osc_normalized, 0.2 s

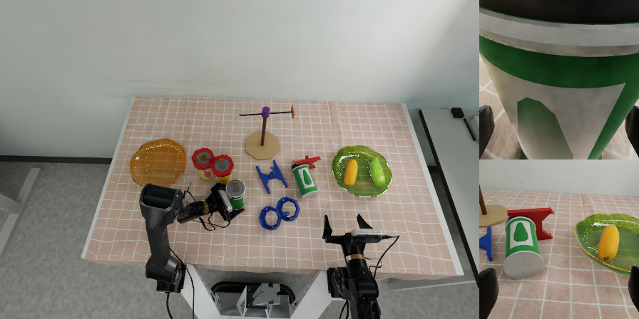R 180 -287 152, 96 2 -27, 4 -100 5, 102. L 286 84 29, 40 -80 -44, -89 -45 1, 102. Camera -91 41 1034, 49 3 -87, 3 -100 -1

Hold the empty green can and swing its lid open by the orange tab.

[0.000, 0.000, 0.000, 0.000, 0.000, 0.000, -1.00, -0.001, 0.000, -0.010, 0.011, 0.003, 0.009, -1.00]
